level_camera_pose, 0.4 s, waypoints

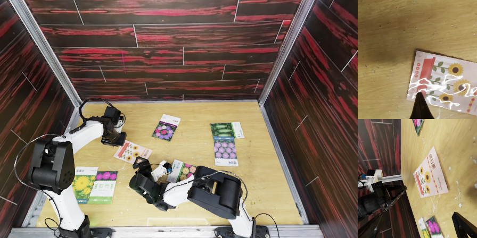R -174 796 379, -40 39 83, 17 92 -35, 95. L -309 816 515, -3 96 26, 99 6 -14, 0. Camera 883, -1 77 63, 100 1 0
R456699345460539583517592465095 L423704379497596526599506486000

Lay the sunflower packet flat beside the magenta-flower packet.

R457700347464536586515593467095 L425706384505595531599500484000
